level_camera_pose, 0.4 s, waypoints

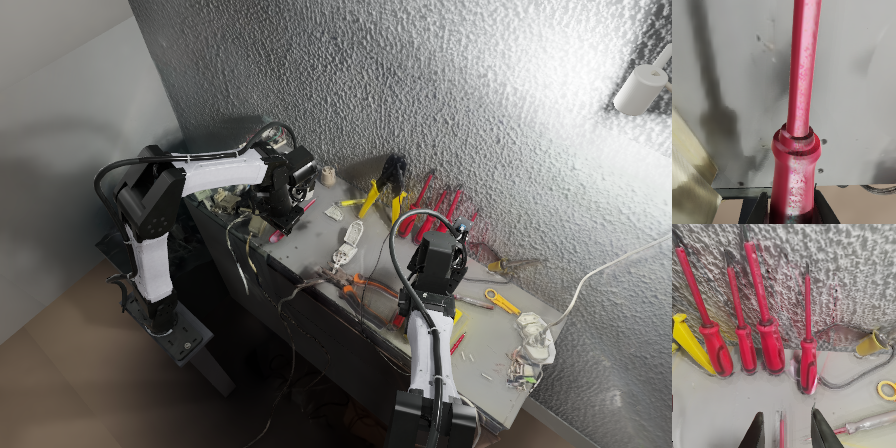R 224 822 458, 38 56 74, 85 10 -51, 26. L -128 925 579, 4 100 -2, 79 -4 -61, 23. Camera 986, 0 84 54, 100 0 0
R556706365538556574585510449026 L468731395504600498579496439023

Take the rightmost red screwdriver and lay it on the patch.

R568711376554552567579496439027 L465741395499600498578500438010
